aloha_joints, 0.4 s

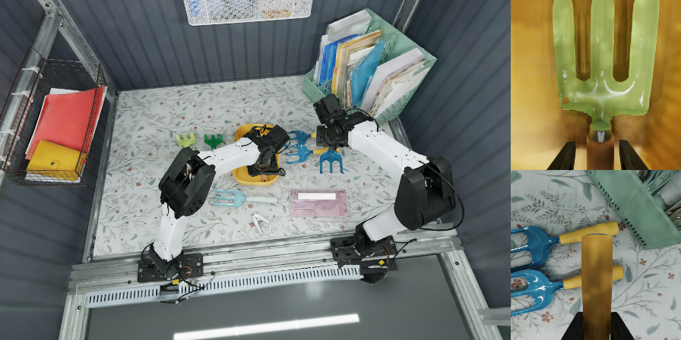R joints 19 84 62 -45 20 25, 334 -251 128, 45 -20 -87, -20 -97 11, 19. L joints -50 121 88 -46 -10 -54, 302 -18 25, 25 -6 -97, 7 -99 8, 36. Camera -163 38 922, 46 -3 -89, -10 -99 -2
[-0.871, 2.115, 1.537, -0.797, -0.167, -0.934, 0.40, 0.323, 1.472, 1.091, -0.789, 0.344, 0.429, 0.21]

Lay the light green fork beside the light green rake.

[-0.867, 2.126, 1.539, -0.785, -0.138, -0.916, 0.40, 0.323, 1.471, 1.091, -0.788, 0.343, 0.428, 0.00]
